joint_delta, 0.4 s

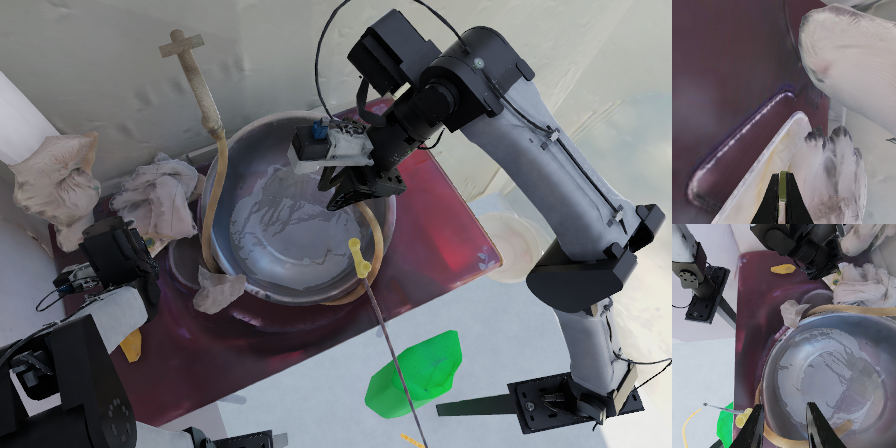R joints 38 129 153 -91 -38 -54, 304 58 283, -14 67 -73, 98 18 -2, 31. L joints 13 99 39 18 -13 -88, 395 435 37, 67 37 -65, 66 11 74, 7. Camera 36 98 771, 42 -7 -91, -17 -98 0

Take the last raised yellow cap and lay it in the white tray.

R500500500500500500499 L501514505510516513496
